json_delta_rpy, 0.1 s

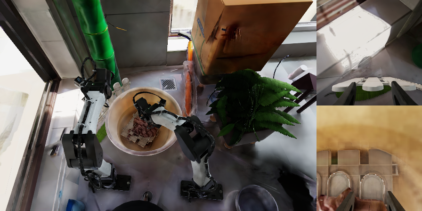R 337 28 59, 44 -11 -89, -39 -92 -8, 46. L 333 354 222, 28 64 -72, 91 -42 -1, 50. Camera -149 -14 961, 54 4 -84, 9 -100 1

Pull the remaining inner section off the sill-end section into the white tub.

{"right": {"position": {"x": -0.2, "y": 0.3, "z": 13.1}, "grip": 0.48}, "left": {"position": {"x": 0.1, "y": 0.0, "z": -0.3}}}
